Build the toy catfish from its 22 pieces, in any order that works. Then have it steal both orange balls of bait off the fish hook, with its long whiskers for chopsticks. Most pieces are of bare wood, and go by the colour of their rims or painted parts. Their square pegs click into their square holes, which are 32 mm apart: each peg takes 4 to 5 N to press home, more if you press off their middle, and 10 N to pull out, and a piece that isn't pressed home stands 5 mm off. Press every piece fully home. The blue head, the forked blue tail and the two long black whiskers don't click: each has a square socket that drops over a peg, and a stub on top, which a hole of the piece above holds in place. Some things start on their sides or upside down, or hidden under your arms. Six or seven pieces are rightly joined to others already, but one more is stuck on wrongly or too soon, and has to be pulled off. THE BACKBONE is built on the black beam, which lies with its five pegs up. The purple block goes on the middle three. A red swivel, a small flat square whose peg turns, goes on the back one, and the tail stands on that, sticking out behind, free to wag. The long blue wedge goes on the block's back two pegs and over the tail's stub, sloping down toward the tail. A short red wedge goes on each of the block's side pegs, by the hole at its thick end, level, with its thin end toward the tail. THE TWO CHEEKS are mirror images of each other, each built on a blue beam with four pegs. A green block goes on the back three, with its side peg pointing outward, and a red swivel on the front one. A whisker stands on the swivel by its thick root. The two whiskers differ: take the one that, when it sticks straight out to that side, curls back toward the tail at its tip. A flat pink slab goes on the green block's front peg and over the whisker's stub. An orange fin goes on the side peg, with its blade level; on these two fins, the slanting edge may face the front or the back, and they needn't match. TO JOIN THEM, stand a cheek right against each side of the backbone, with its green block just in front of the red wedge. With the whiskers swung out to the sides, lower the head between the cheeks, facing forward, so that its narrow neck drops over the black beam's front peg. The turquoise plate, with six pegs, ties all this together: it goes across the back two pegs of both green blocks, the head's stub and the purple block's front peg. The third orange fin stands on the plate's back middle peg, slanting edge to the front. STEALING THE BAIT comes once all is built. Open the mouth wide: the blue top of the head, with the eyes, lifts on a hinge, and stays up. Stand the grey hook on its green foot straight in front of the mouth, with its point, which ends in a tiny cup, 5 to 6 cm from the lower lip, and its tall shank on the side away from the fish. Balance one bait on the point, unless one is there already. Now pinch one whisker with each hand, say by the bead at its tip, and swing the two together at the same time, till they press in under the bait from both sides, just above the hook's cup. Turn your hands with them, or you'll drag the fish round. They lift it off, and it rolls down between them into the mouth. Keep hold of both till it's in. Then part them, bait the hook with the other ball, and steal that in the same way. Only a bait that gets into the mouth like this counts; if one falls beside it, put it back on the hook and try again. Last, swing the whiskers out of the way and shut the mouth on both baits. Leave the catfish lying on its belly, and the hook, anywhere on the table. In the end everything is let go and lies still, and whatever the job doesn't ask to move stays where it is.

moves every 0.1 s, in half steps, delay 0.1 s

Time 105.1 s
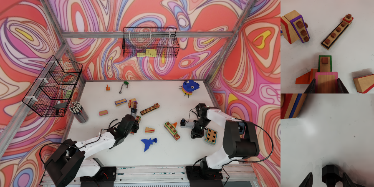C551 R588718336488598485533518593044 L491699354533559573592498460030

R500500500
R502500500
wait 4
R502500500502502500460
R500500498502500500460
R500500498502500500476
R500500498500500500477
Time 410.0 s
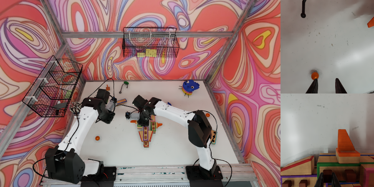C551 R500709347480598498504503600013 L450682345505597524591506458026

R486478504505496511490
R485474506505498511490
R485474506505498511490
R485474506505498511490
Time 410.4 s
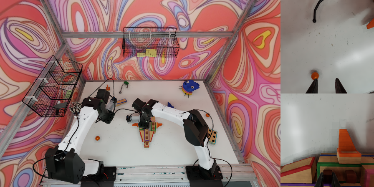C551 R500709347481598498503503600013 L450682346505597524591506458026

R485474506505498511490
R485474506505498511490
R485476506505498511490
R485476506505498511490
R488476503503498510490
R490476501503498510490
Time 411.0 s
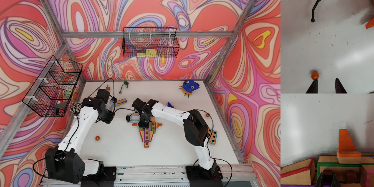C551 R500709347479598499503502600013 L450682346505597524591506458026

R492478501503498508490
R492478501503498508490
R492478501503498508490
R492478501503498508490
R492478501503498508490
R492478501503498508490
R492478501503498508490
R492478501503498508490
R494484499501498506490
R496492498
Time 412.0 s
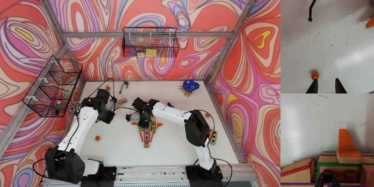C551 R499706348477597501503500600013 L450682346505597524591506458026

R498500496
R498500496
R498502496
R498500496
R498500496
R498500496
R498500496
R498502496
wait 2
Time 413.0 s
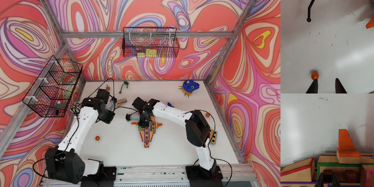C551 R499706348476597500502500600013 L450682346505597524591506458026

hold
hold
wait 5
R502506496500500502490
R501510492498500504490
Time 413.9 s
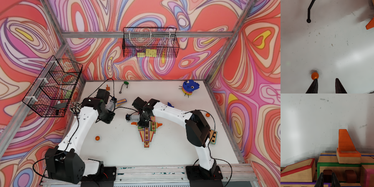C551 R498706347476597500502501600013 L450682346505597524591506458026

R501508492
R497500492501498508490
R493496495503498510490
R495496495501500510490
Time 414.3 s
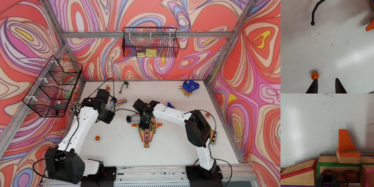C551 R500709345475597498502502600013 L450682346505597524591506458026

R494498499501500508490
R494502499
R494502501
R494502501
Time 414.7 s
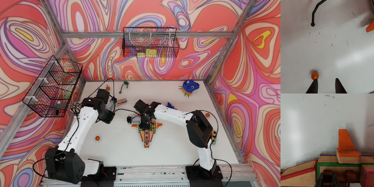C551 R499709345473596499501502600013 L450682346505597524591506458026

R496502500
hold
hold
hold
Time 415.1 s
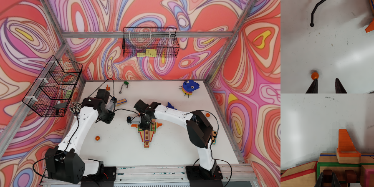C551 R499709345472596499501502600013 L450682346505597524591506458026

R498502500500500500514
R498502500500500500511
R500502500500500500509
hold
R504504498
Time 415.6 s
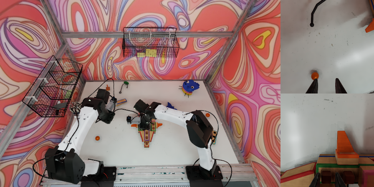C551 R498709346470596500501501600023 L450682346505597524591506458026

R505504495
R508468497500500500500
R512432501502500504500
R544422515500516502500
R574424532498530500500
